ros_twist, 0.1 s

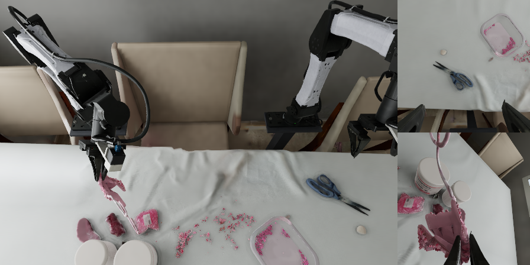R 307 -247 253, 83 -15 -54, 25 -77 59, 9. L 278 440 312, 50 0 -87, -2 -100 -1, 92. Camera 499 1 842, -47 1 -88, 2 100 0

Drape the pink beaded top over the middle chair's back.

right_twist: {linear: {x: -0.159, y: 0.152, z: 0.043}, angular: {x: 0.03, y: 0.02, z: 1.17}}
right_gripper: {position: 0.000}
left_twist: {linear: {x: 0.000, y: 0.000, z: 0.000}, angular: {x: 0.00, y: 0.00, z: 0.00}}
left_gripper: {position: 0.092}
